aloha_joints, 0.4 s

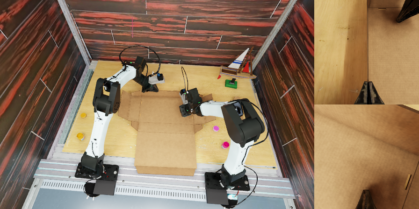R joints 26 109 57 -5 0 0, 388 -114 17, 48 23 -85, 44 -90 0, 0. L joints -16 140 119 -53 41 67, 478 57 68, 2 -68 -73, -100 -3 0, 3. Camera -159 16 883, 55 3 -84, 7 -100 1
[-0.276, 2.446, 2.071, -0.917, 0.711, 1.167, 0.03, 0.450, 1.898, 0.986, -0.087, 0.000, 0.002, 0.00]

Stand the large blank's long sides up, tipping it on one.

[-0.283, 2.436, 2.055, -0.943, 0.696, 1.164, 0.00, 0.447, 1.921, 0.961, -0.124, -0.002, -0.001, 0.00]
